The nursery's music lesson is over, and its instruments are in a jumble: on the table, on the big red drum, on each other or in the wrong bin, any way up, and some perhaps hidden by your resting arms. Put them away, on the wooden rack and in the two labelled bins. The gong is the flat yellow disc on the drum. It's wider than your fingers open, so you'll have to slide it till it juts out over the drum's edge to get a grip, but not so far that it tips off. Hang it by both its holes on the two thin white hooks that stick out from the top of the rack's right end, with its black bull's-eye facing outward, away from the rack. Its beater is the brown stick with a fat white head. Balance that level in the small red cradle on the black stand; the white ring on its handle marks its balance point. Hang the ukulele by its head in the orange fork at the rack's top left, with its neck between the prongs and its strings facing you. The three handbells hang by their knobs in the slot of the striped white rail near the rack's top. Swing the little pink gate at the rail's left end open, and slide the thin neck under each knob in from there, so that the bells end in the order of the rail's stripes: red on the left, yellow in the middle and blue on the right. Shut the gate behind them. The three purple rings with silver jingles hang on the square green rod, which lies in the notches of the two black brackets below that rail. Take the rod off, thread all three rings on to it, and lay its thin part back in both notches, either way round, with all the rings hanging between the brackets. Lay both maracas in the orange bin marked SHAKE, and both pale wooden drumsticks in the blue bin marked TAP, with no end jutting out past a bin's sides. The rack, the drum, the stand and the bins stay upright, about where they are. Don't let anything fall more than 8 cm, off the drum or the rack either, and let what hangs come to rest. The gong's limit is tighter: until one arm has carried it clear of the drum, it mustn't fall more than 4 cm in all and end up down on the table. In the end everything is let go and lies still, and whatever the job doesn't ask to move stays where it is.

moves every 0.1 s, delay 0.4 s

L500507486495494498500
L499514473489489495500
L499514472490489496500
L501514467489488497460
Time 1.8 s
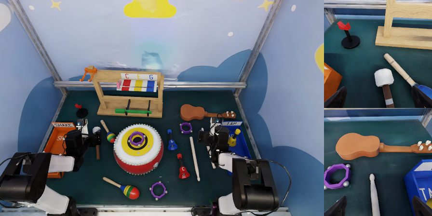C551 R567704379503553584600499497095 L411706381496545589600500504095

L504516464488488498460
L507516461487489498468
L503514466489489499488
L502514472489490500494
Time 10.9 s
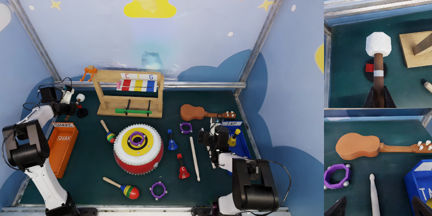C551 R567704379503553584600499497095 L383697415511572568598502481013

L498495509503503498490
L500492509503503499490
L502490509503502499490
L502489509504502499490
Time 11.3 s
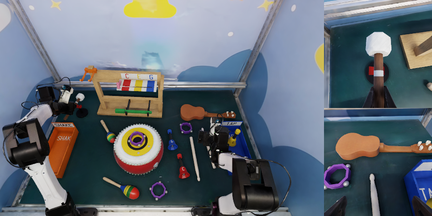C551 R567704379503553584600499497095 L381698416514572568598501479013

L502490508504502499490
L502490508504502499490
L502491507503502500490
L501493506
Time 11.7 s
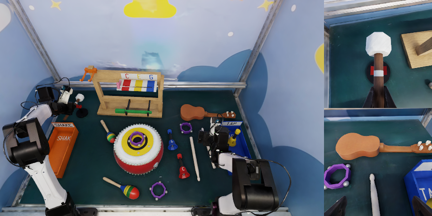C551 R567704379503553584600499497095 L381699416515572567598500478013

L501497503
hold
L501502500
L501502500
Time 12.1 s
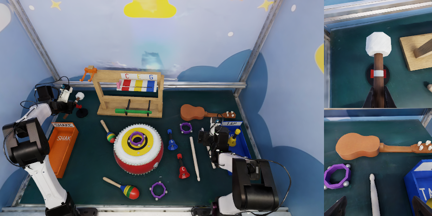C551 R567704379503553584600499497095 L381697418516571569597500477014

hold
hold
hold
hold
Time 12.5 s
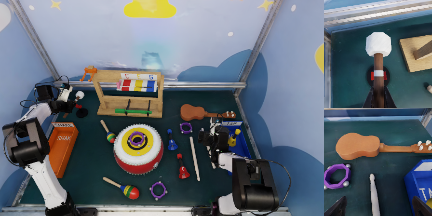C551 R567704379503553584600499497095 L381697419516570569597500477014

L500504501501500499490
L499508502502499499490
L499514501502499498490
L500519499
L500518497
L500516498
L499512498500499498490
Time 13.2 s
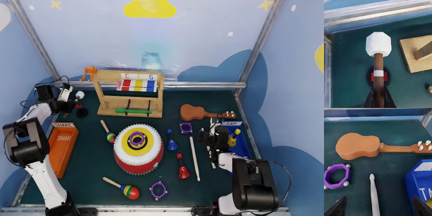C551 R567704379503553584600499497095 L381697419516570570597501476014

L499510498
L499511498
L499513497
L499515496
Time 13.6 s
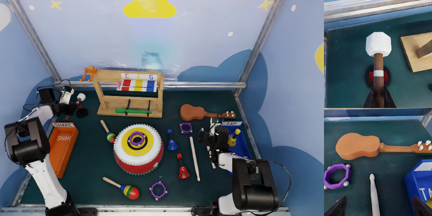C551 R567704379503553584600499497095 L381701419517569570597500476014

L499516495498499498490
L499513496
L499509497
L498506497
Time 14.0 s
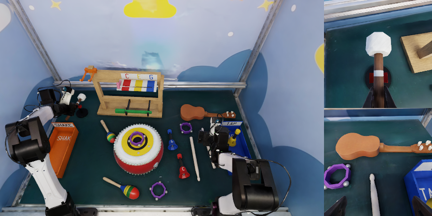C551 R567704379503553584600499497095 L381703419517569570597500476014

L498504497
L498504497
L498505497
L499504497
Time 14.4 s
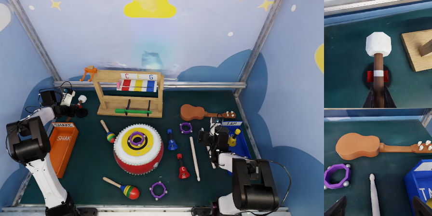C551 R567704379503553584600499497095 L381705419518570569597500476014

L499502499
hold
hold
hold
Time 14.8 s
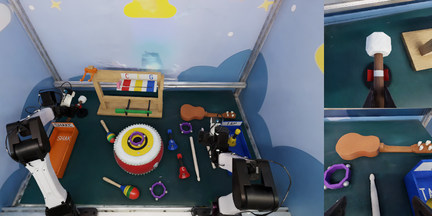C551 R567704379503553584600499497095 L381706418518570569597499476014

L500500500500500500534
L500500500500500500534
L500500500500500500526
hold
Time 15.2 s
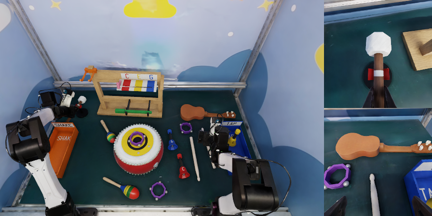C551 R567704379503553584600499497095 L381706418518570570597498477014

hold
hold
hold
L500496492
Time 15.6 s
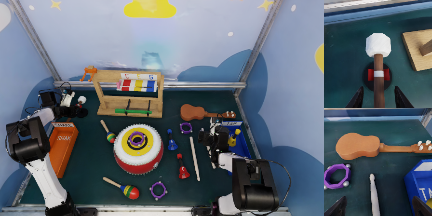C551 R567704379503553584600499497095 L381706418518569570597498476046

L499490484498501500500
L496482475498500500500
L492467471499499501500
L497458474497493501500
L503459478494487501500
L519468478490484498500
L530477475486481495500
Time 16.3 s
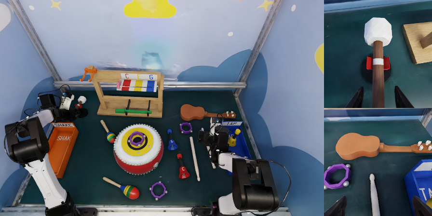C551 R567704379503553584600499497095 L380708413519572567597495478046

L529485478487485495500
L531492476486485494500
L531499475485484492500
L524499478488487494500
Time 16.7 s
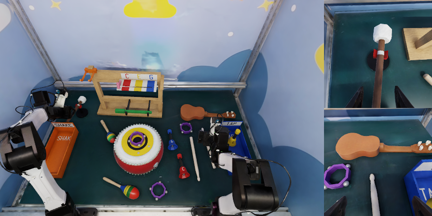C551 R567704379503553584600499497095 L380698408512575565599494489046

L529500477487487494500
L531501476486485495500
L527499478487487496500
L530500476486486498500
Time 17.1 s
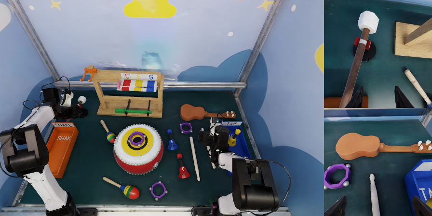C551 R567704379503553584600499497095 L389697403511581558599486501046

L529501474485485499500
L525499476487486500500
L529499476487486502500
L529500476486484505500
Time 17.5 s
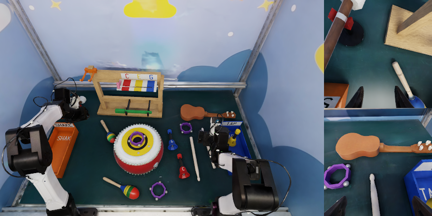C551 R567704379503553584600499497095 L401701398512588546597479515046

L528499478487485506500
L528499482487485507500
L522500486488485508500
L517503487489486508500
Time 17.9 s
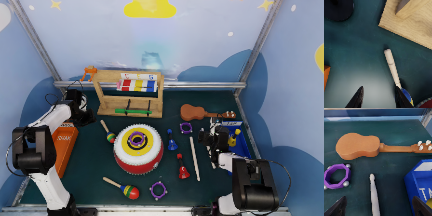C551 R567704379503553584600499497095 L410704393511593536594479527046

L512502487490489508500
L508501489492489508500
L505499494493490508500
L505499495494491508500
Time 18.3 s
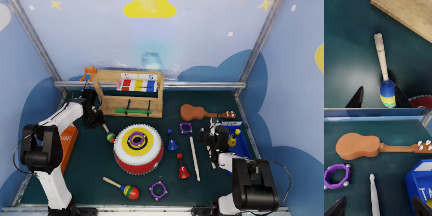C551 R567704379503553584600499497095 L421705388505597526591485539046

L504500495495493508500
L502499494496494507500
L500498496496496507500
L499498499497497507500
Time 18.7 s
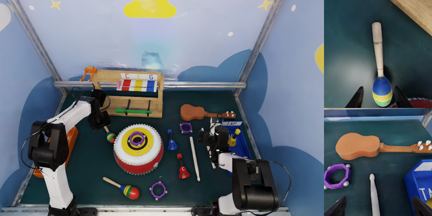C551 R567704379503553584600499497095 L427707387500598518586491549046

L500498501498498507500
L499497498498499506500
L498496496498499506500
L496495496499500506500
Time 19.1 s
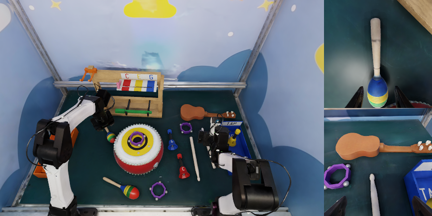C551 R567704379503553584600499497095 L430708387497599515584494554046

L496494497499500506500
L496495496499500505500
L497495496499500505500
L497495497499501504500
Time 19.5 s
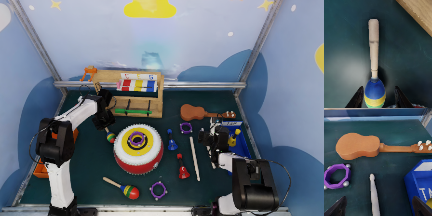C551 R567704379503553584600499497095 L430709388496599515583495556046

L498496498499501503500
L498497499
L499499499
hold
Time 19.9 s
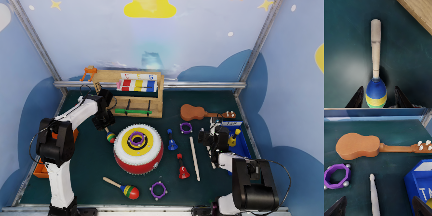C551 R567704379503553584600499497095 L430709388494599514583497556046

hold
hold
hold
L499508504501500500500
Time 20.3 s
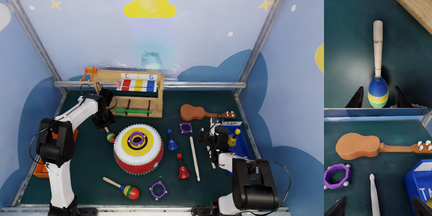C551 R567704379503553584600499497095 L429708387491599514583500556046

L498516508502500500500
L497524508
L495528505
L494526502
L495522501
L496518502
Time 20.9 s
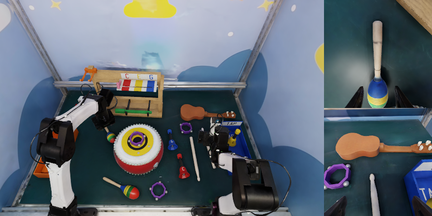C551 R567704379503553584600499497095 L430709388491599514583499556046

L495517501
L495515500
L495515498499499500500
L494515497
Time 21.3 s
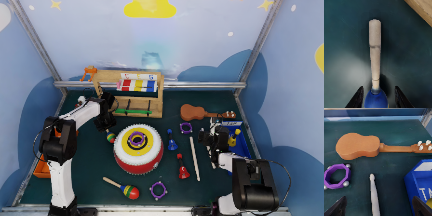C551 R567704379503553584600499497095 L430715389491599514584499555046

L493516496498499500500
L493515496
L494513497
L494510497
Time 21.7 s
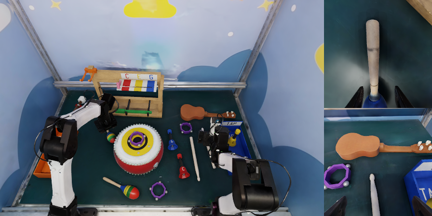C551 R567704379503553584600499497095 L430717389492598515584499555046

L494509497
L494509497
L493509497
L494507497
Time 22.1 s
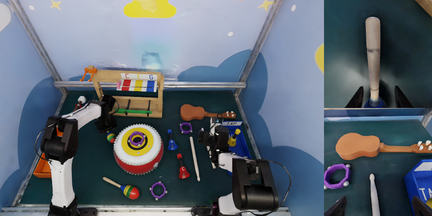C551 R567704379503553584600499497095 L430719389491599515584499555046

L497504498
L500501500
hold
hold
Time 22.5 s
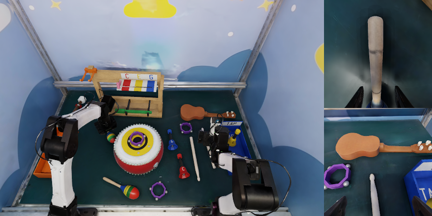C551 R567704379503553584600499497095 L429720389491599514584499555046

hold
hold
L501500499499500500460
L501500500499500500460
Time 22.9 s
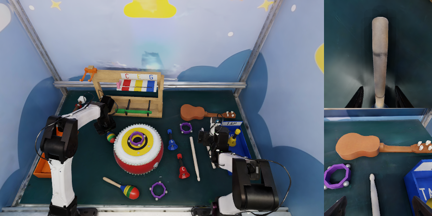C551 R567704379503553584600499497095 L428721389491599514583500555046

L501500500499500500474
L501499501500500500485
L501499501500500500485
L501499501500500500485
L500489497499500500490
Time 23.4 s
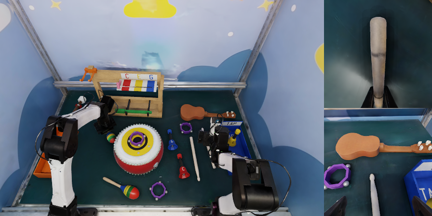C551 R567704379503553584600499497095 L428722389491599514583500555016

L499478494498501500490
L500470495498505499490
L502465497500509497490
L495464492500516494490
L488465485499521492490
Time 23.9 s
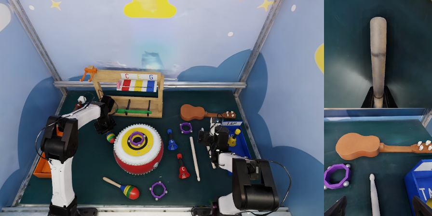C551 R567704379503553584600499497095 L428721388491599513583501555016

L477465477498522491490
L472469470497522491490
L474476466496521492490
L475479465497520492490
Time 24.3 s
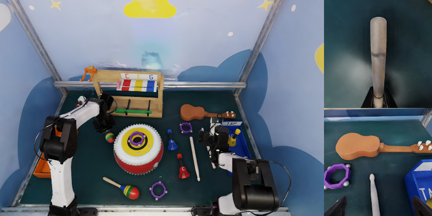C551 R567704379503553584600499497095 L428716387494599509588501547016

L475480465498519492490
L473479465499518491490
L479480472500515493490
L479481473501514493490
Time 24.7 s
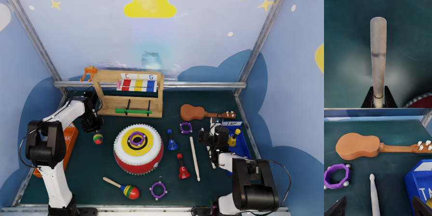C551 R567704379503553584600499497095 L418710380503600506595496531016

L479482471502514492490
L474482467503513491490
L481484475504510493490
L480484479506509494490
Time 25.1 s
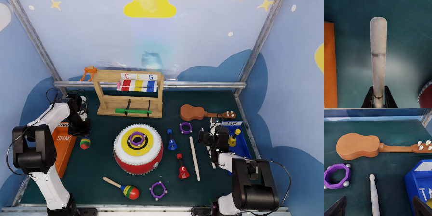C551 R567704379503553584600499497095 L407706372509600501598491519016

L478486481508509494490
L473486480510509494490
L478486483509506495490
L482489490509506496490
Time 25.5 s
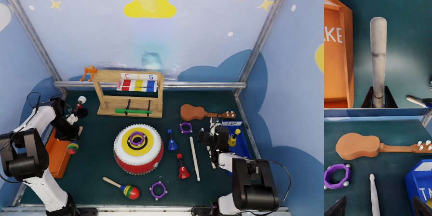C551 R567704379503553584600499497095 L398704365515599501598485512016

L486492495509505496490
L487494497509504496490
L486496497509503497490
L489497499508503497490
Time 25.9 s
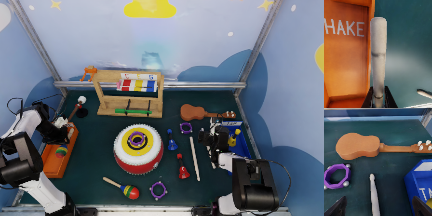C551 R567704379503553584600499497095 L387702360519598506598481506016

L493497500507503497490
L496497501507502497490
L497499502506501497490
L497501502505501496490
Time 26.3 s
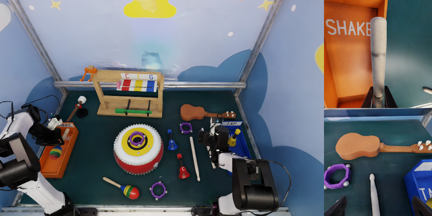C551 R567704379503553584600499497095 L382702358521597509598479503016

L497503501504500496490
L497504501504500496490
L499501502504500496490
L501499502504500497490
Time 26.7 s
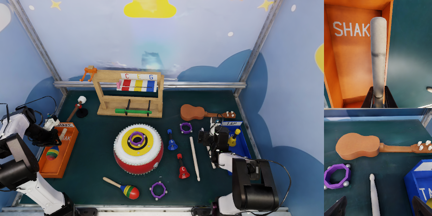C551 R567704379503553584600499497095 L379702358522597513598478501016

L503498502503500497490
L503498502503500498490
L503497502503500498490
L503497502504500498490
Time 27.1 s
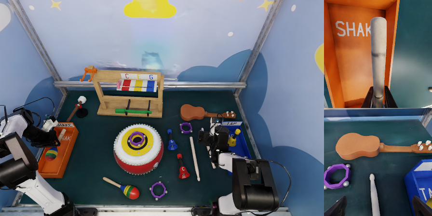C551 R567704379503553584600499497095 L377703358524596513597476501016

L503497501503500498490
L502498500
L501497500
L501497500
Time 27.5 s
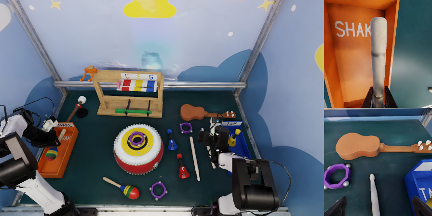C551 R567704379503553584600499497095 L377703358524596514597475500016

L500497500
L500497499
L500497500
L499498500
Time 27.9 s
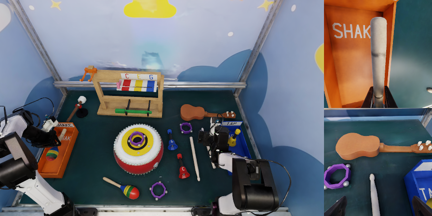C551 R567704379503553584600499497095 L378704359526595515596473500016

hold
hold
hold
L499508507501500502490
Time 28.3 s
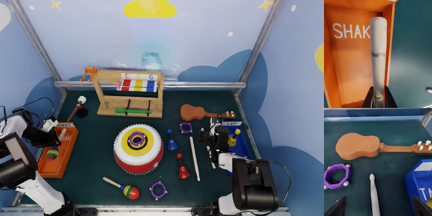C551 R567704379503553584600499497095 L378703358526595516596473500016

L498516513502501503490
L498526512502501503490
L498532508
L500530505
L500528504
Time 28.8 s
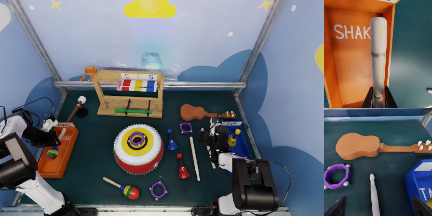C551 R567704379503553584600499497095 L377703359525595517597474500016

L500524504
L501523503
L501522502497500500490
L501518502497500500490
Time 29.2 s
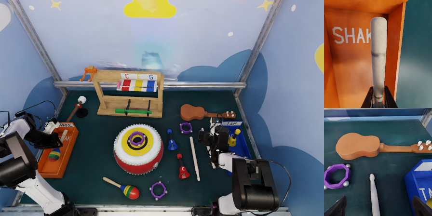C551 R567704379503553584600499497095 L377710360524595519597475499016

L502517500496500499490
L503517498496500499490
L504518497495500499490
L505519496495500498490
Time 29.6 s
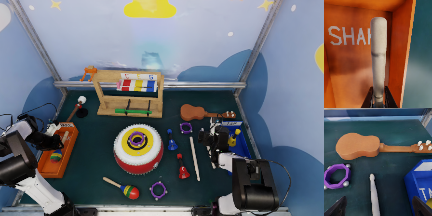C551 R567704379503553584600499497095 L377714360524595520597476499016

L504516497496500499490
L504514498496500499490
L503511499497500499490
L503510499497500499490
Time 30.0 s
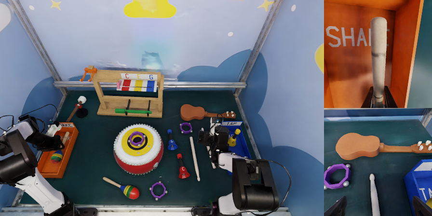C551 R567704379503553584600499497095 L377716360524595519597475499016

L503510499496500499490
L503510499496500499514
L503509499497500500514
L502504500498500500512
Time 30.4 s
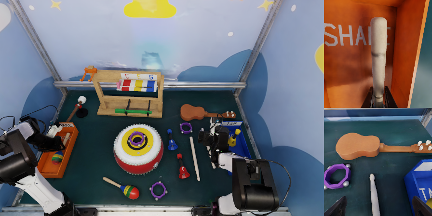C551 R567704379503553584600499497095 L377717360524595519597475499016

hold
hold
hold
hold
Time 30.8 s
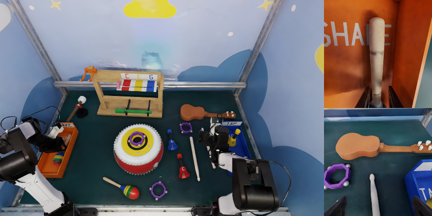C551 R567704379503553584600499497095 L378719360526595517597474499028

hold
hold
hold
L499491494499500499500
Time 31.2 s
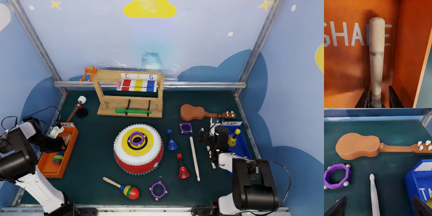C551 R567704379503553584600499497095 L378720360525595516597474500028

L499483489497500498500
L496469487497500498500
L492457489
L487450491501501501500
L485447491503502502500
L495459491504507504500
